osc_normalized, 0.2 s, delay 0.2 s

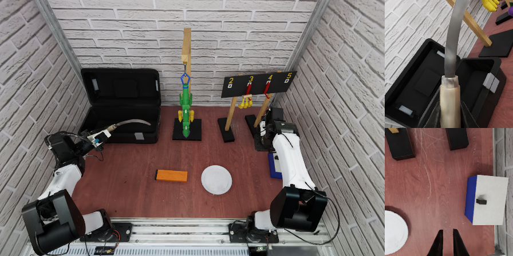R 313 -366 201, 34 -15 -93, -7 -99 14, 14. L 360 322 248, 83 -55 -12, -45 -51 -73, 22. Camera -140 -39 904, 62 -1 -79, 0 -100 1

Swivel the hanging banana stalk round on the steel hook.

[0.081, 0.217, 0.185, 0.165, -0.205, 0.172, 0.40, 0.000, 0.000, 0.000, 0.000, 0.000, 0.000, 1.00]
